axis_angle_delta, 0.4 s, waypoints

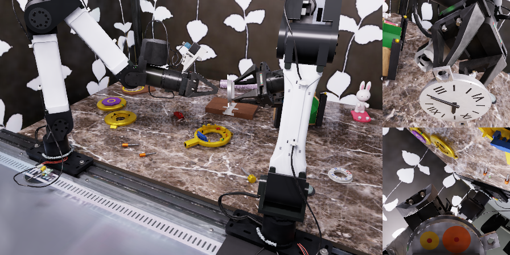R 304 -89 174, -15 92 -35, -72 -35 -60, 52. L 283 -25 171, 35 -92 -19, -85 -39 35, 81. Camera -500 -400 527, 76 44 -48, 49 -87 -1

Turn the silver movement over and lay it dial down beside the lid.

right position: -0.6 4.1 -2.3; rotation: -0.33 -0.76 0.56 23.4; gripper: 3.7
left position: -3.0 12.3 -1.3; rotation: 0.43 0.54 0.73 30.6; gripper: 8.2
